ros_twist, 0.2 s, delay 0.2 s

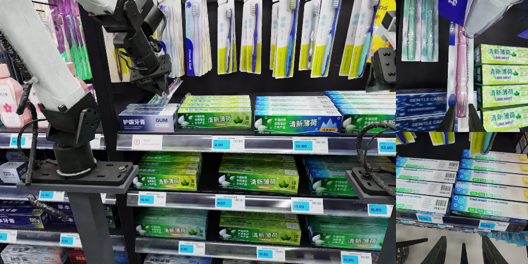R 158 -283 128, 76 8 -65, 11 -99 -1, 42. L 291 198 90, 53 -19 -82, 0 -97 23, 16. Camera -427 1 281, 91 14 -40, 13 -99 -5

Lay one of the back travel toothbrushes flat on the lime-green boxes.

right_twist: {linear: {x: 0.000, y: 0.000, z: 0.000}, angular: {x: 0.00, y: 0.00, z: 0.00}}
right_gripper: {position: 0.042}
left_twist: {linear: {x: -0.057, y: -0.124, z: 0.000}, angular: {x: 0.03, y: 0.05, z: -0.05}}
left_gripper: {position: 0.011}
